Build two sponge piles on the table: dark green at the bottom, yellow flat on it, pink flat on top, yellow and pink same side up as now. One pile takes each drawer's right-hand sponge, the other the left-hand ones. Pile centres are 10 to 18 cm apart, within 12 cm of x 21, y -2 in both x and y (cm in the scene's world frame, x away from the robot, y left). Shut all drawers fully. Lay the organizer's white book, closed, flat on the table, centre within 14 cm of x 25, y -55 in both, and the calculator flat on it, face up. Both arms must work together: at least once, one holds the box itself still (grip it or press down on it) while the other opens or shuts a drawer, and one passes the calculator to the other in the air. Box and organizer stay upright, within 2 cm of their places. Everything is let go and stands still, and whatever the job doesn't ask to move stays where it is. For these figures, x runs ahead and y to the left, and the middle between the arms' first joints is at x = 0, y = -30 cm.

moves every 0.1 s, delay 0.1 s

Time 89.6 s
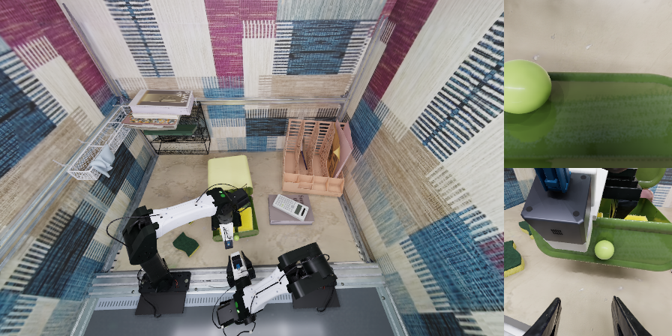C551 R485699302469526591594498533046 L471701330496600507402497480077

L500505499499499499493
L500503500499499499493
L500501501500499499493
L500500500500500499493
L500500500500500500493
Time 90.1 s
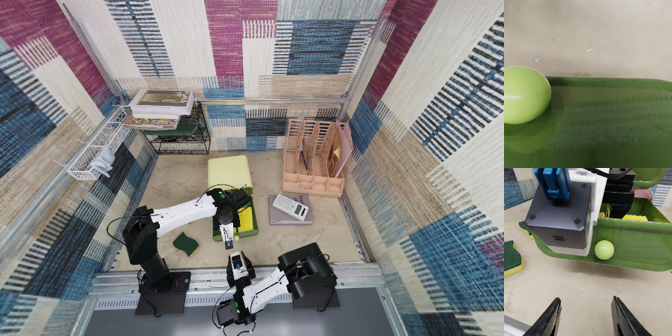C551 R485699302469526591594498533046 L471702329497600505402498479064

L499499500500500500493
L499499500500500500493
L499499500500500500493
L499499500500500500493
L499499500500500500493
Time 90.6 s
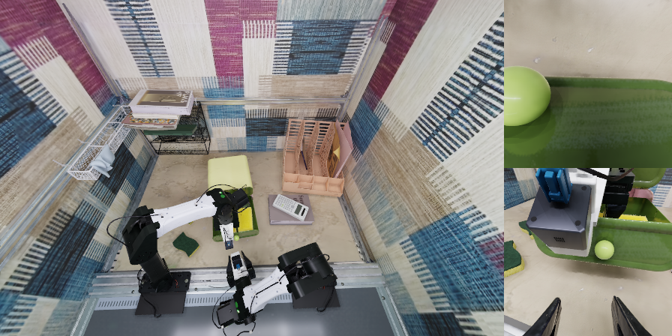C551 R485699302469526591594498533046 L471702329497600505402499479055

L499499500500500500495
L499499500500500500506
L494488493498500503500
L488478486496500506500
L491462486497500505500
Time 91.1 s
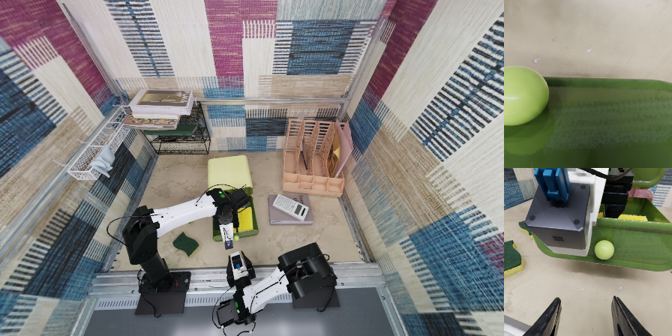C551 R485699302469526591594498533046 L471702329496600504402497479055

L496450489498499503500
L494443491502497497500
L487441490504496493500
L471454491504492492500
L462464496504489492500
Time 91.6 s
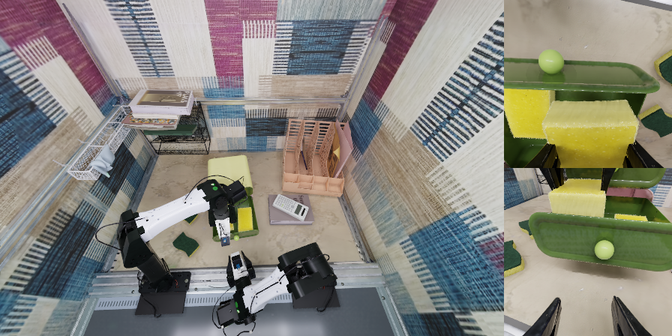C551 R485699302469526591594498533046 L469684327499600506402501478055

L463478500503489494500
L461496501500487499500
L463507502497486501500
L467510502496486502500
L470509510496485502500
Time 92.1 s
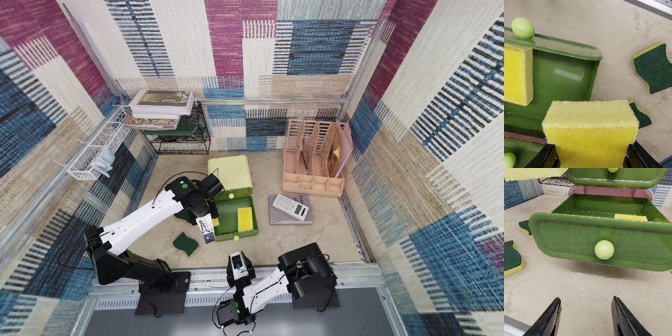C551 R485699302469526591594498533046 L453679328503600509408506462055

L471509517496483502500
L477508515496486502500
L478510518496486502500
L478512522495485502500
L483510519496487502500
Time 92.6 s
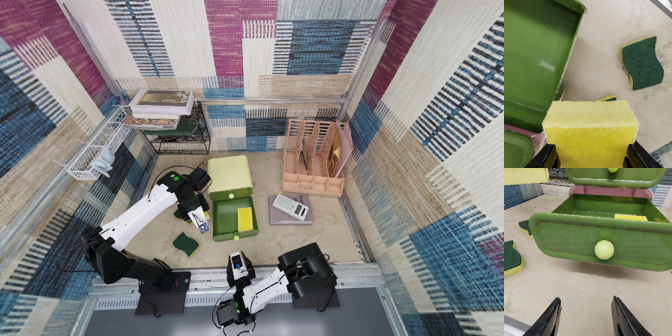C551 R485699302469526591594498533046 L441682334500600505418503443055

L481511523498486502500
L481511526501485501500
L478513529503483500500
L475515530503482501500
L477517524503484501500
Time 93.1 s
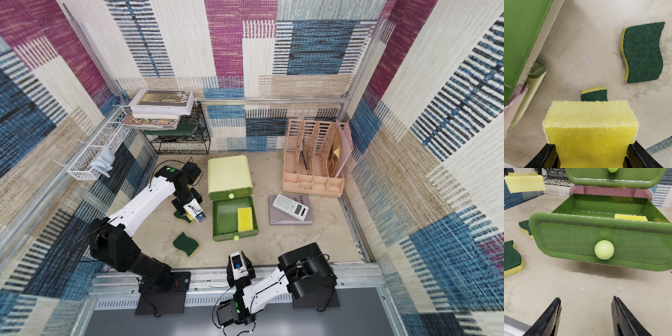C551 R485699302469526591594498533046 L431687342497600501431499428055

L478518520502485502500
L485514514502490502500
L487512513502491502500
L487511512502491502500
L486511511501491503500
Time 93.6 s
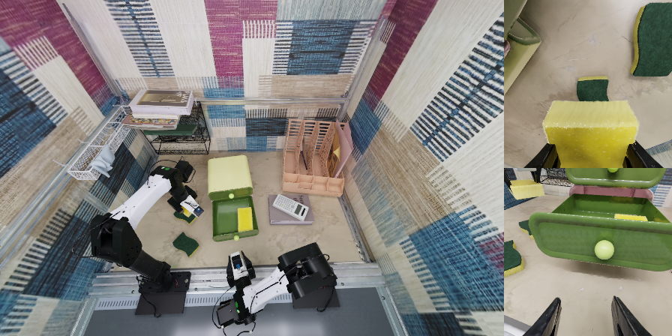C551 R485699302469526591594498533046 L424692347497600502442500418055

L487511510501492503500
L489510508501493503500
L490509507501494502500
L491508507501494502500
L491508506500495502500
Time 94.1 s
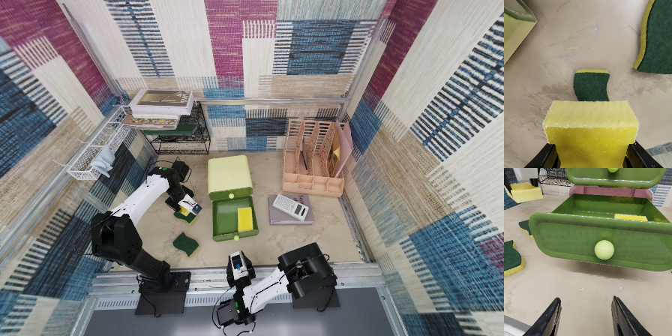C551 R485699302469526591594498533046 L420694349496600503449500414055

L491508505499495503500
L490509504499495503500
L493507503499496503500
L495505503500496502500
L497504503500497502500
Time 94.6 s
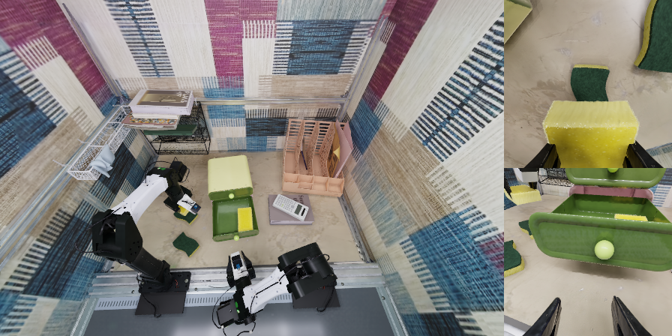C551 R485699302469526591594498533046 L418696350496600502452499412055

L497504503500497502500
L497504502500498502500
L497504502
L497503502
L498502502
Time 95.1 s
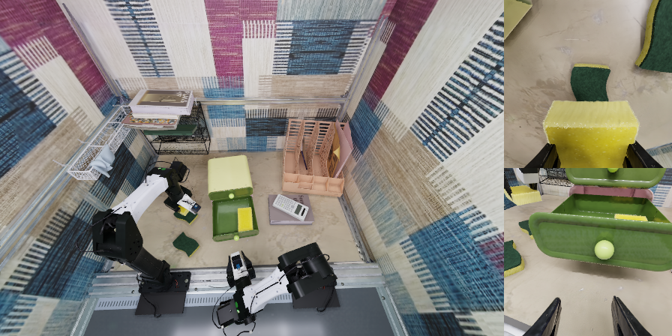C551 R485699302469526591594498533046 L418696350495600502454499411055

L498501501
hold
hold
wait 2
L501511507503500499500
L502522514506500499500
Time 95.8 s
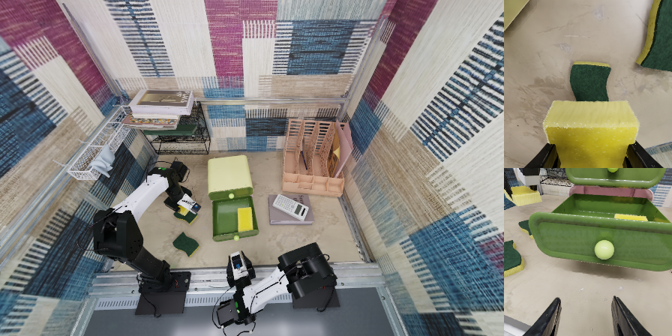C551 R485699302469526591594498533046 L417697351494600502454499411055

L502534512505500499500
L501539511504500499500
L501534507503500500500
L501527506502501500500
L501521503501501500500
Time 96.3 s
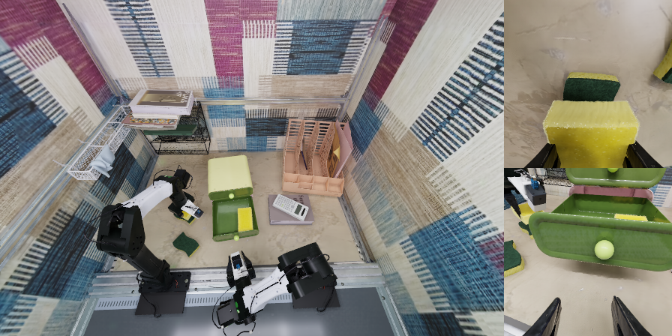C551 R485699302469526591594498533046 L417711351494600502455499411055

L500520499499501500500
L500514498
L501507500
L501501502501501499530
L501500502501501499530
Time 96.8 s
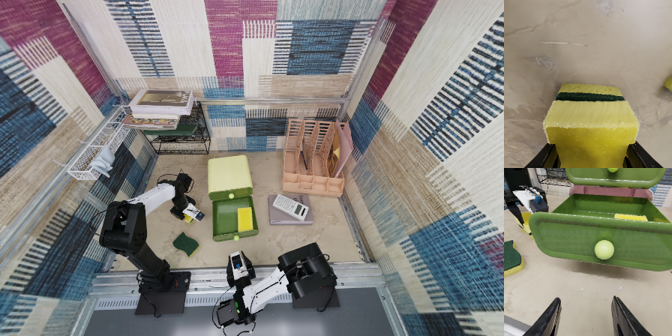C551 R485699302469526591594498533046 L417717350493600501455497411061

L501500501501501500517
hold
hold
hold
L500487493497501500500
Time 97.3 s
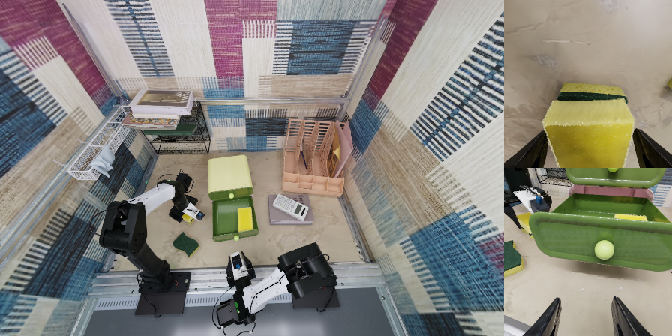C551 R485699302469526591594498533046 L417717350493600501455498411083

L499475486494501500500
L500462487494503500500
L501452492497505500500
L510452487499511500500
L518456479499517499500
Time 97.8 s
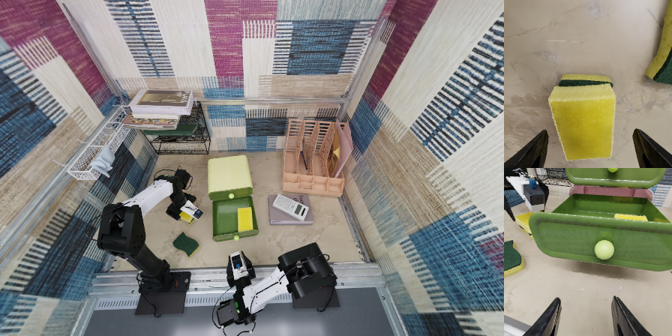C551 R485699302469526591594498533046 L416708349493600499453496412083

L527460467497522500500
L531459461497523500500
L534459460498523499500
L535459461499521499500
L536465470500518499500
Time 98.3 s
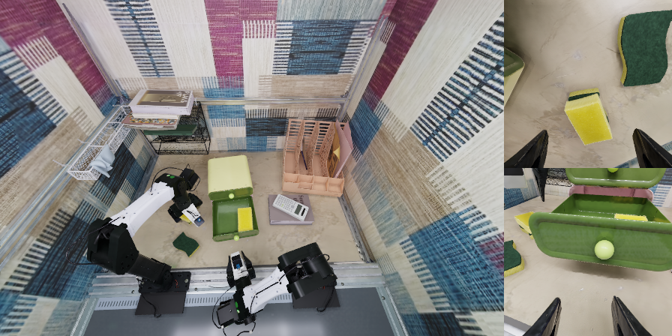C551 R485699302469526591594498533046 L429694339494600501431496428083

L537471479500515499500
L533478486500511499500
L534483492500509499500
L537489497499509500500
L536492499498508500500
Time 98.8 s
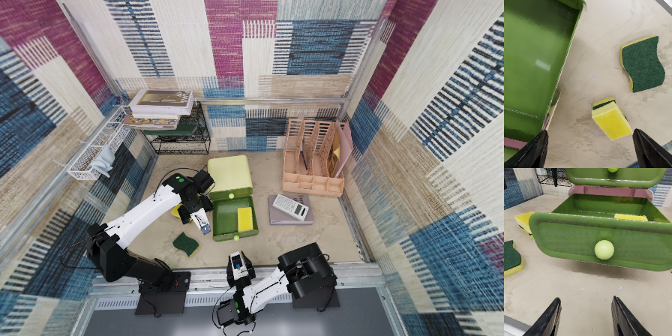C551 R485699302469526591594498533046 L444685334496600505416500446083

L538493500499509499500
L539492499500509499500
L532492498500508498500
L534493498500509498500
L536494498500510497500
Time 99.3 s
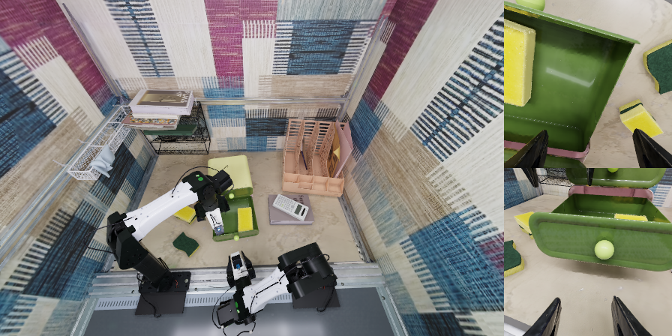C551 R485699302469526591594498533046 L460683335498600506409501459083

L529495498500508497500
L531496496500509496500
L533496497501510495500
L540495497502511494500
L541497496502512493500
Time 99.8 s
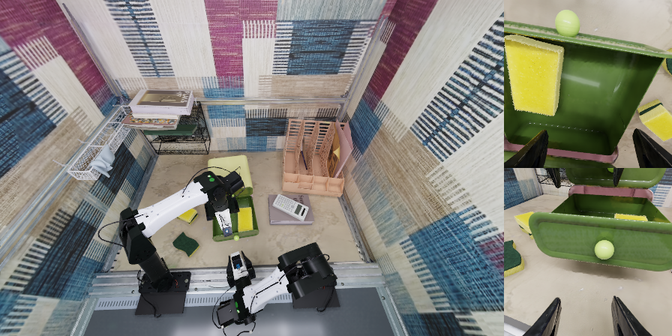C551 R485699302469526591594498533046 L471683334501600508405504470083

L530497497501508494500
L526497498501507494500
L525497498502507495500
L524497497501507495500
L523498496501506495500
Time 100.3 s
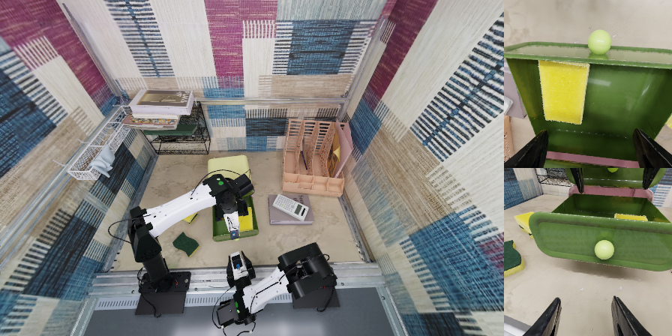C551 R485699302469526591594498533046 L480683333506599510402508479083

L520498497501505496500
L519498497501505496500
L518498498501504496500
L517498498501504496500
L516498497500504497500
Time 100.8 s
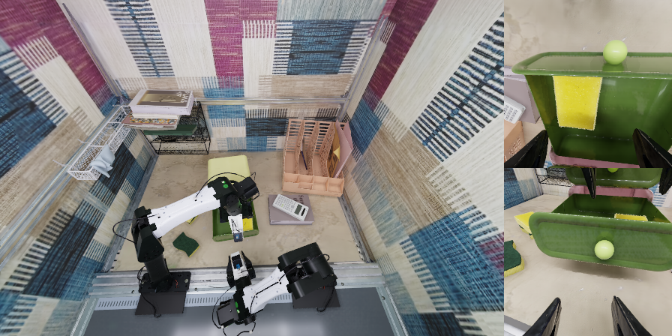C551 R485699302469526591594498533046 L485684332508599511402510484083

L516498496500504497500
L514497497500503497500
L510497498500502497500
L509496499500502497500
L508496499500502497500
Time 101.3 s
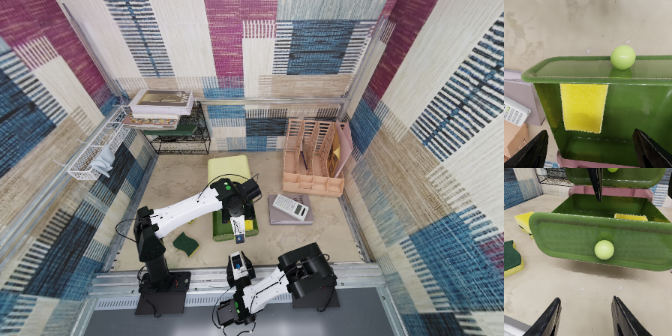C551 R485699302469526591594498533046 L487685331509599511401510487083

L508496499500502497500
L508496499
L507497499
L505498499
L503500499
hold
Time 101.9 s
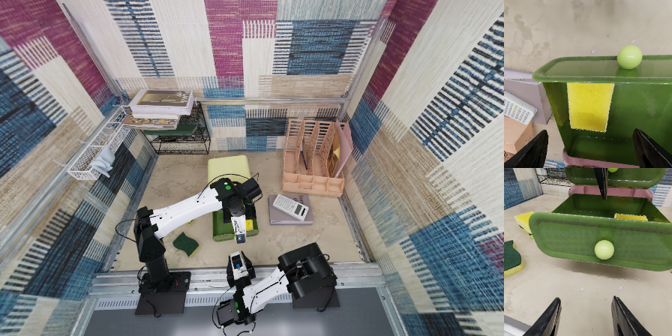C551 R485699302469526591594498533046 L489684331512599511402513488083

hold
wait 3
L503504503
L505509505502499499500
L506518506
L504527505
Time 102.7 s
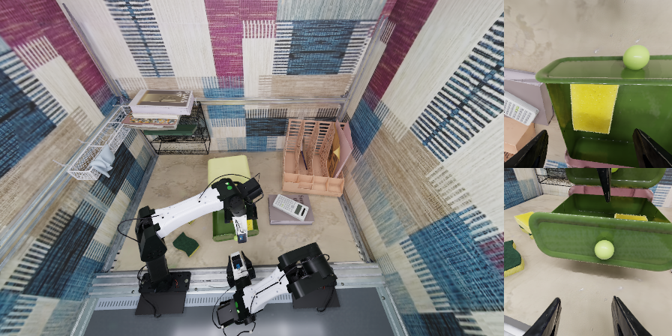C551 R485699302469526591594498533046 L490685332513599511402514489083

L499532502
L497532501500499502500
L499523501500500502500
L501517501
L502514501
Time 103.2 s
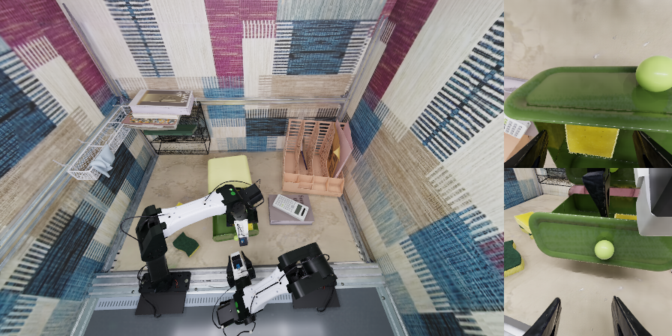C551 R485699302469526591594498533046 L491694332512599511402514489083

L501515500
L496517499500500504500
L493519498500500505500
L492518498500500504500
L489514498500500507500
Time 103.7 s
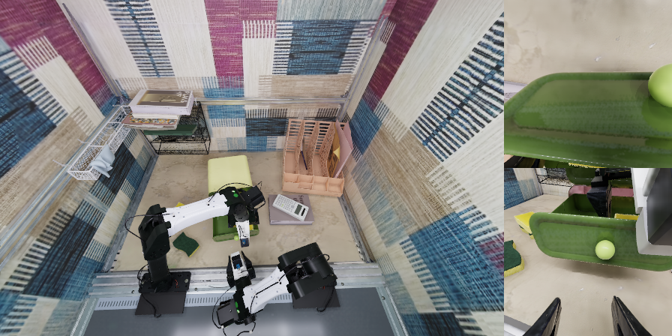C551 R485699302469526591594498533046 L492698332511599510401512489083

L487511499500500509500
L484509499499500511500
L482507498499500512500
L487504500500500510500
L491504501500500509500
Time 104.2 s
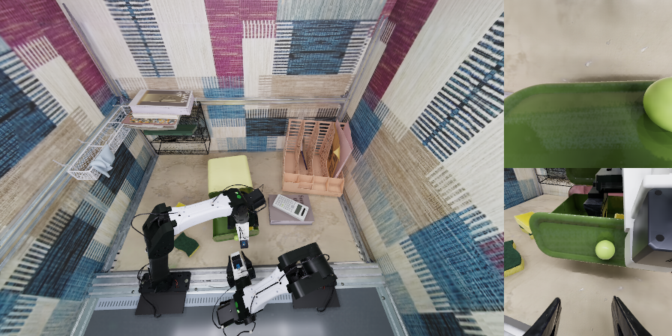C551 R485699302469526591594498533046 L490701331504600508401505489083

L493503501500500507500
L492503500500500506500
L492502499500500505500
L492501499501500504500
L492501500501500504500
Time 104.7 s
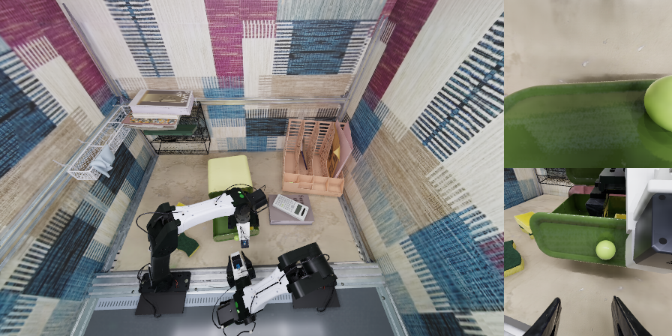C551 R485699302469526591594498533046 L490702331501600508401502490083

L493501500500500504500
L494501499
L496501500
L498500500
hold
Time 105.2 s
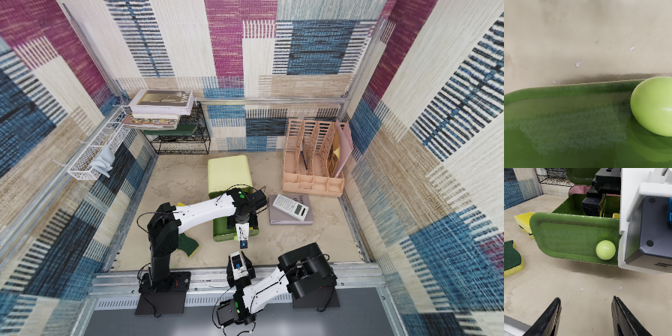C551 R485699302469526591594498533046 L488702331497600508401498490083

hold
hold
L501499501500500499495
L501500501500500499495
L500500501500500499493
L501500500500500499493
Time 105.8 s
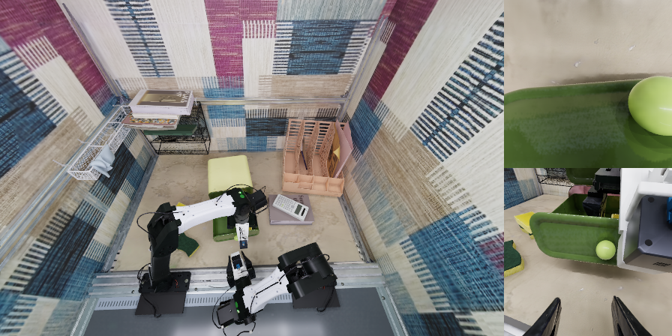C551 R485699302469526591594498533046 L488702331497600508401498490079

L501500500500500499493
L501500500500500499493
L501500500500500499493
L501500500500500499493
L501500500500500499493
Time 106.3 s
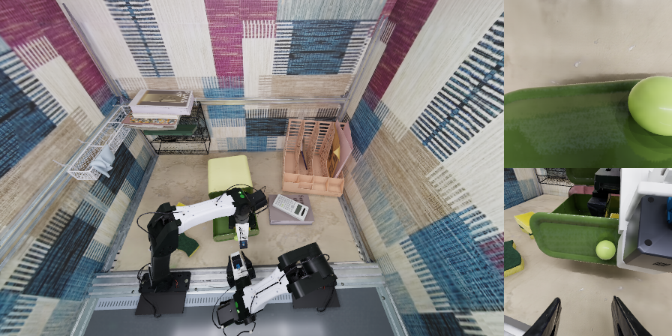C551 R485699302469526591594498533046 L488702331497600508401498490066

L501500500500500499493
L500500499500500500493
L500500499500500500493
L499500499500500500493
L499500499500500500493
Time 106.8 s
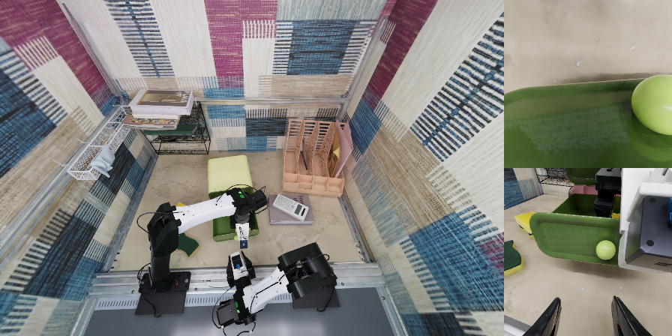C551 R485699302469526591594498533046 L488702331498600509401498490055

L499500499500500500495
L499500499500500500495
L493489492498499503506
L487478485497499506500
L488463484496498504500
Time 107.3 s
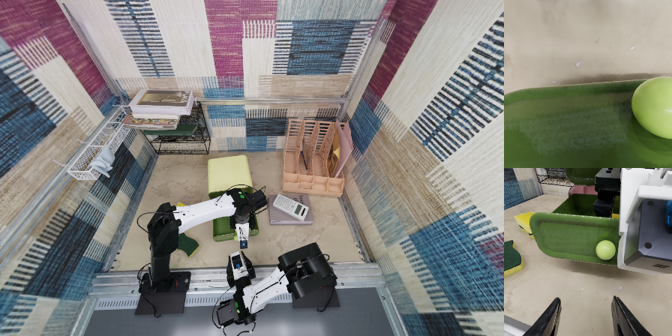C551 R485699302469526591594498533046 L487702331497600508401497490055

L492451486497497501500
L495455490498497499500
L493454489499492494500
L490455487498487489500
L492464489498488490500
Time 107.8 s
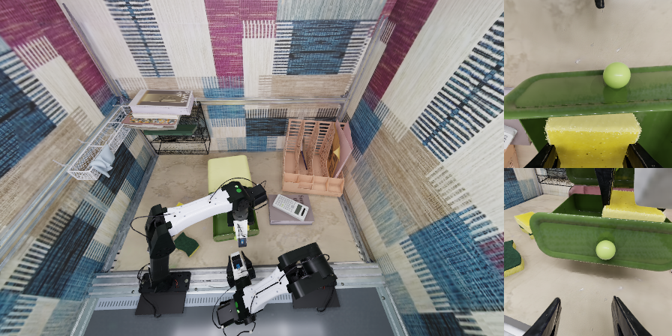C551 R485699302469526591594498533046 L486689328498600506401499487055

L482468491500487490500
L472475492500485492500
L471483494500486494500
L469485497501484495500
L466491497501482497500
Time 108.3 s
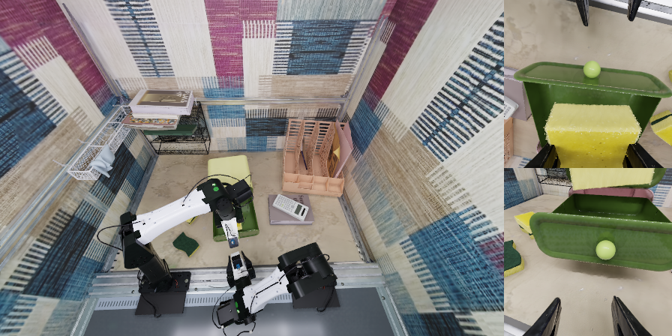C551 R485699302469526591594498533046 L478678324508599508404510473055

L466496497500482499500
R497492505502498500500 L463497499500481499500
R494484511503497501500 L461498500501479500500
R493480513504496501500 L462500500500481501500
R489476519504497504500 L461504500500480502500
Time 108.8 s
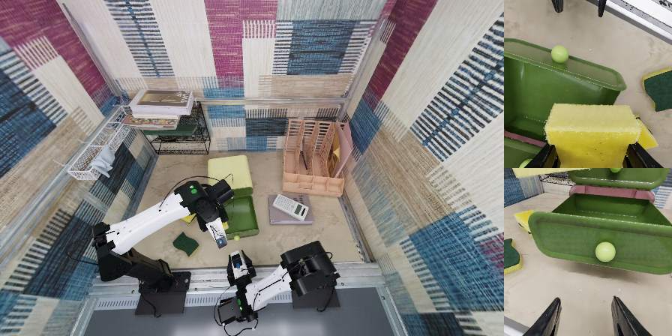C551 R485698303467526591594496535046 L463677322508599509412511454055

R487477521504497505500 L459508501500479503500
R488481518503498505500 L466508501500482504500
R485484518502497506500 L467509500501480504500
R482488520501497506500 L465512499501478504500
R483490526500496506500 L462518495500477504500
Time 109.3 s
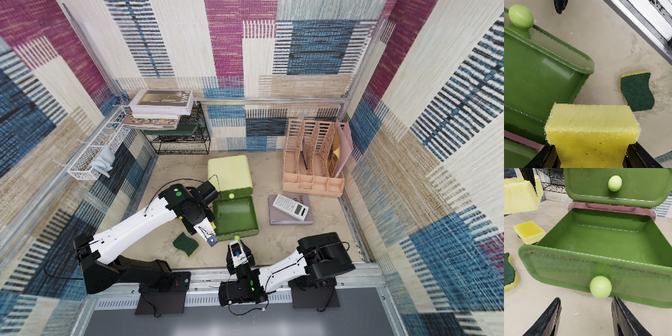C551 R484694312465523591593496536046 L449681320502600508424507435055

R481488530499495506500 L465518495501479503500
R481485533500494507500 L473517495502482502500
R481485537500493507500 L478516496502484502500
R483485529501494507500 L485511499502488502500
R485488530501495506500 L486511499502489502500
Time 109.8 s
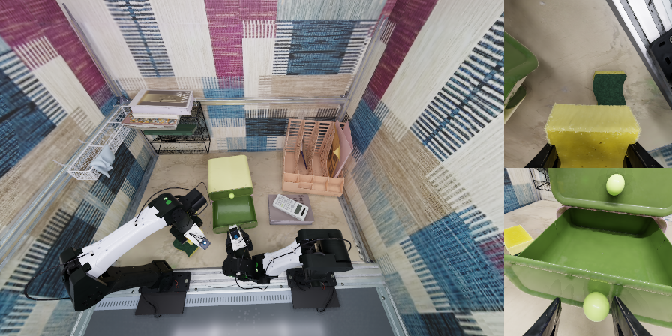C551 R482694327465524591593495537046 L437689316496600505440502420055

R486492532501496505500 L485513498502489502500
R489496524501496504500 L488509499502491502500
R490496526501497504500 L489508500502491502500
R489495528501497504500 L489508501502491502500
R489495532500498504500 L486511498501491502500
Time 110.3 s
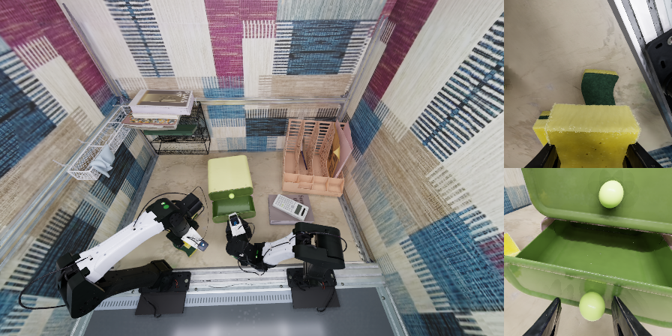C551 R481695339465524591593495537046 L432693313494600503448500414055

R489493534501499505500 L487510498501492502500
R486488522501497506500 L492505500502494502500
R486487517502497507500 L495502502502496501500
R487488516502498507500 L497500504502497501500
R488488514502498507500 L498499504502497501500
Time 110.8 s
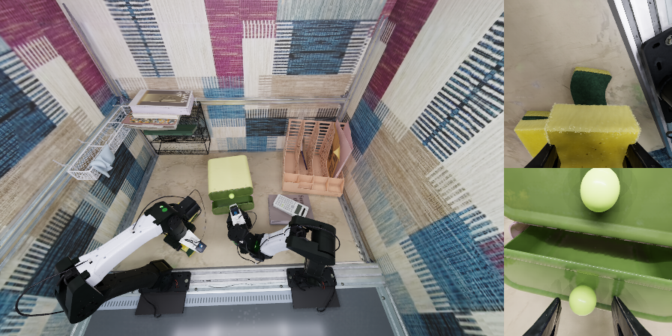C551 R481697349468526591593493535046 L429696311492600502453498412055

R488488514502498507500 L498499504502498501500
R488487513502498507500 L498499504502498501500
R488487514502498507500 L498499503
R489487511502498506500 L499499502
R490487510503499506500
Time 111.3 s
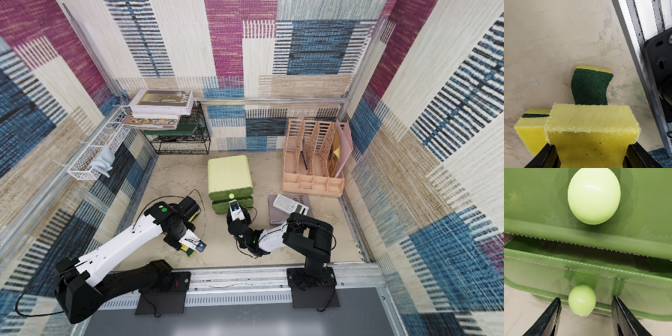C551 R480697353468527591593494535046 L428696312492600503455499411055

R491487510503500506500
R492487512503500507500
R492487512503500507500
R492487510503500507500
R491487507503499507500
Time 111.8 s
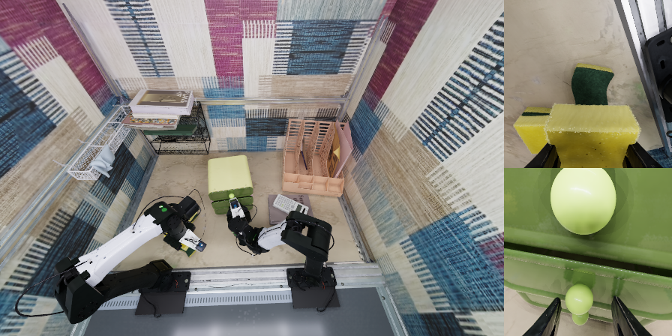C551 R481697356469527591594493534046 L428696312491600503455499411055

R491486505503499507500
R491486504502499507500
R491486504502499507500
R491487504503499507500
R492488503502499506500
R494492502502499505500
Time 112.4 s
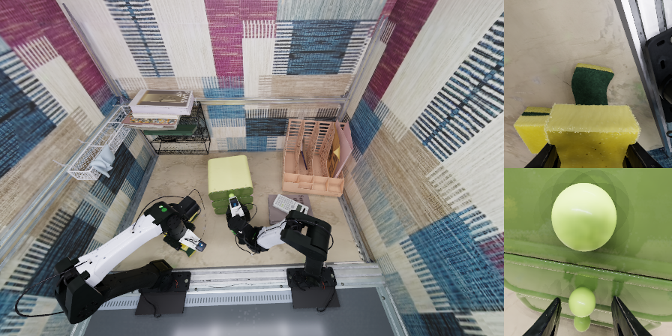C551 R480696357468525591594496534046 L428696312491600503455499411055

R496495501
R498497501
hold
hold
R507502489498501495500 L504510505502500498500
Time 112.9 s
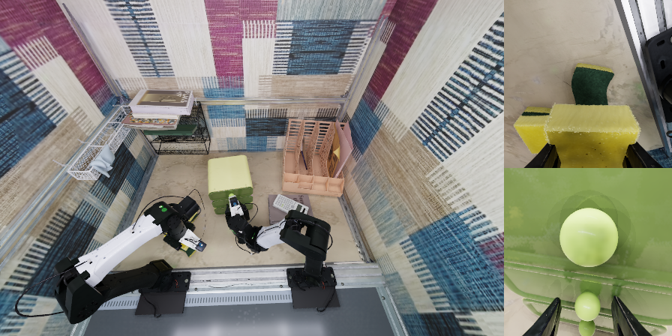C551 R478694357467523592594498534046 L428696312491600503455499411055

R515504478495502491500 L507521510504500497500
R516491474492501489495 L505530508504500498500
R515478475489500489495 L503534505
R512471485489501491493 L502530504
R508473493490501493494 L501526503501500499500
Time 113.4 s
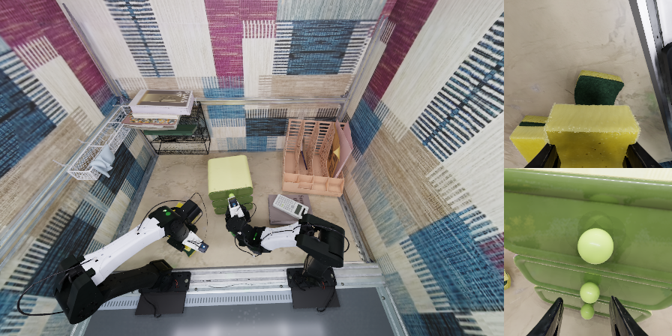C551 R479687352467529590593496536041 L429704313493600506455502410055

R507484494490500492500 L500521503
R507496497492499493500 L500519502
R505499501495500496500 L499517500499500501500
R504498503498500498500 L499515499
R503495504499500500500 L498513498
